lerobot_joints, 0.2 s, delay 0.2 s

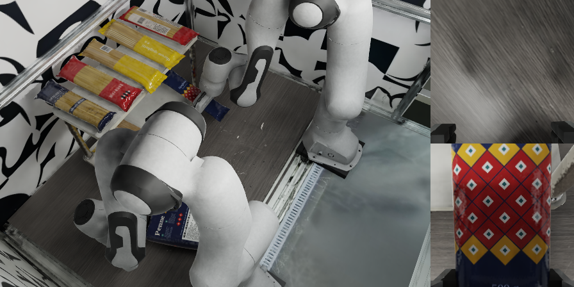R joints 22 13 -7 -152 -26 178 83, 430 -160 105, 23 2 -97, 5 -100 -1, 59. L joints -5 15 19 -157 -26 157 26, 322 403 51, -18 -13 -97, 83 -55 -8, 77. Camera -109 516 1177, 32 -43 -84, -82 -57 -2
{"right_j1.pos": 21.6, "right_j2.pos": 13.0, "right_j3.pos": -6.7, "right_j4.pos": -152.3, "right_j5.pos": -25.8, "right_j6.pos": 178.3, "right_j7.pos": 83.2, "right_grip.pos": 75, "left_j1.pos": -5.4, "left_j2.pos": 15.0, "left_j3.pos": 18.8, "left_j4.pos": -156.6, "left_j5.pos": -26.0, "left_j6.pos": 156.7, "left_j7.pos": 26.5, "left_grip.pos": 99}

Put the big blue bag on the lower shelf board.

{"right_j1.pos": 24.7, "right_j2.pos": 21.4, "right_j3.pos": -11.4, "right_j4.pos": -143.2, "right_j5.pos": -27.6, "right_j6.pos": 181.4, "right_j7.pos": 84.0, "right_grip.pos": 22, "left_j1.pos": -8.2, "left_j2.pos": 12.0, "left_j3.pos": 27.0, "left_j4.pos": -159.4, "left_j5.pos": -20.4, "left_j6.pos": 149.9, "left_j7.pos": 9.1, "left_grip.pos": 100}
